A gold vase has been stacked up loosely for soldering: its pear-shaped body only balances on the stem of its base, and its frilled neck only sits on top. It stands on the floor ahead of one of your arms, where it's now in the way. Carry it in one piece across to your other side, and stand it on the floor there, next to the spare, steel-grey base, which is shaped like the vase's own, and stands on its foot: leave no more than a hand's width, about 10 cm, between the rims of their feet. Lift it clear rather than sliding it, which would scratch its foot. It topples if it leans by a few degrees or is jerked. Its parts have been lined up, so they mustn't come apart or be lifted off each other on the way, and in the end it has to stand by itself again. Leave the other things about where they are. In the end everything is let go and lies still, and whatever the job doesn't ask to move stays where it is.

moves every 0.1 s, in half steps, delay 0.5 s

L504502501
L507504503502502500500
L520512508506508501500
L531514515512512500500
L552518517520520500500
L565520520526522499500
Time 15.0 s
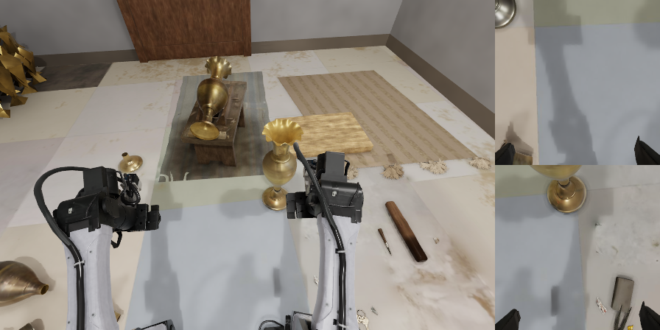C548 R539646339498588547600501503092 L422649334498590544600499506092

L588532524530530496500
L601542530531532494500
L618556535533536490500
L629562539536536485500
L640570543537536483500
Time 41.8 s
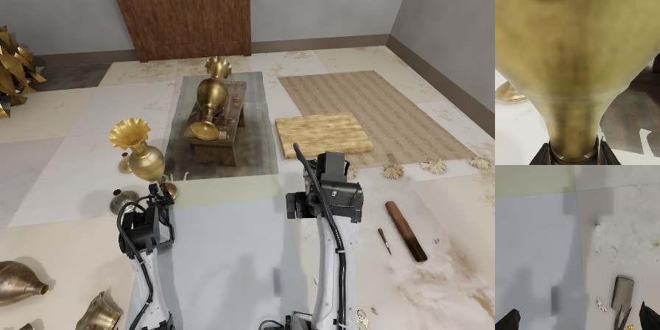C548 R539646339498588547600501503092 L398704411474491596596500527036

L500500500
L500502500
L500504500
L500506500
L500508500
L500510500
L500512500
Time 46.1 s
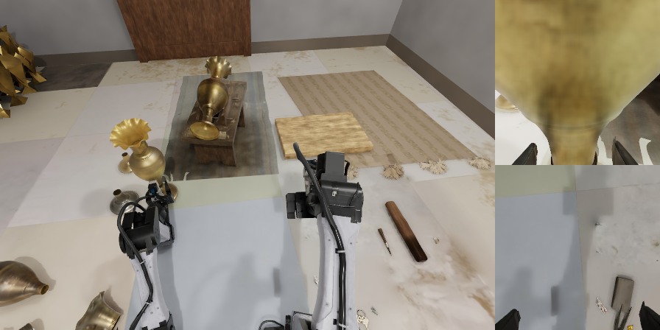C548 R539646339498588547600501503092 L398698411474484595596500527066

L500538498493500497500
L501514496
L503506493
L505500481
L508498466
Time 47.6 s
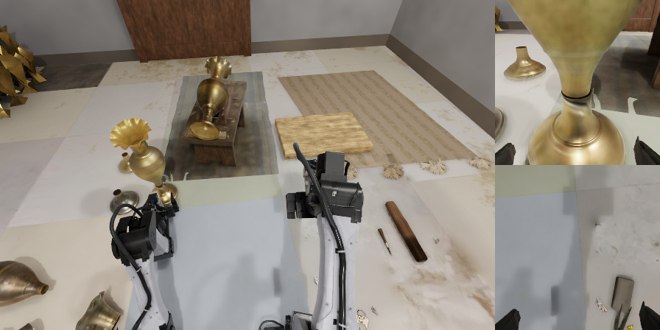C548 R539646339498588547600501503092 L402705394473504596596501527091

L505478483
L504484487
L502482489
L502480489
L502480489
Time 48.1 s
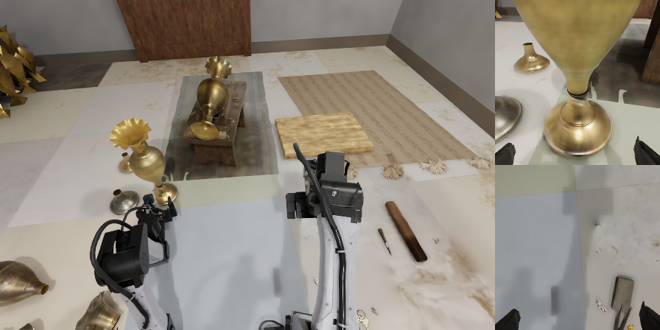C548 R539646339498588547600501503092 L405696383473513595596501527091

L502482491
L501492496
hold
hold
hold
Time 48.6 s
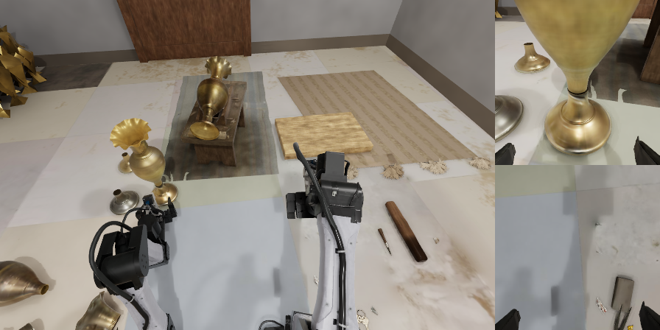C548 R539646339498588547600501503092 L405695382473513596596501527091

hold
hold
hold
hold
hold
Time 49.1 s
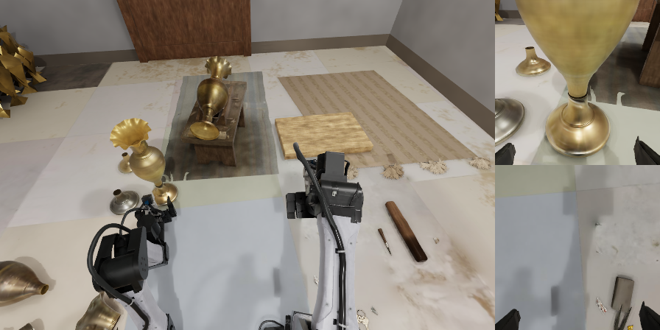C548 R539646339498588547600501503092 L405693382473512596596500527091

hold
hold
hold
hold
hold
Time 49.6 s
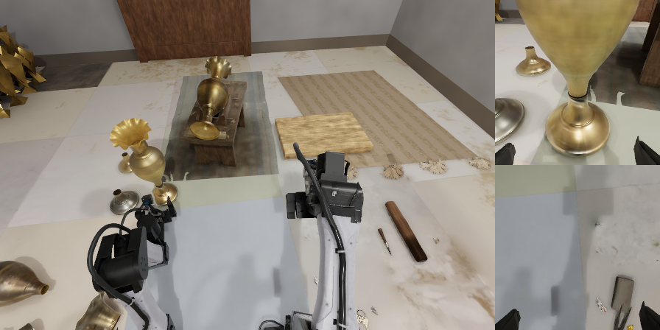C548 R539646339498588547600501503092 L405693382473512596596500527091

done
